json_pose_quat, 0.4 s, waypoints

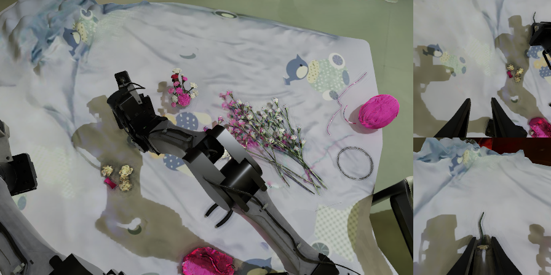R 521 206 17, 80 25 -54, 30 -96 0, 27. L 239 383 202, 34 9 -94, 25 -97 0, 36. Camera -27 33 886, 43 -3 -90, -8 -100 0
{"right": {"position": [0.521, 0.206, 0.017], "rotation": [0.070, -0.867, -0.132, -0.475], "gripper": 0.027}, "left": {"position": [0.239, 0.383, 0.202], "rotation": [0.021, -0.976, -0.123, -0.179], "gripper": 0.036}}

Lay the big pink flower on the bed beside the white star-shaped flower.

{"right": {"position": [0.504, 0.197, 0.054], "rotation": [0.063, -0.869, -0.143, -0.470], "gripper": 0.028}, "left": {"rotation": [0.022, -0.976, -0.123, -0.179], "gripper": 0.037}}
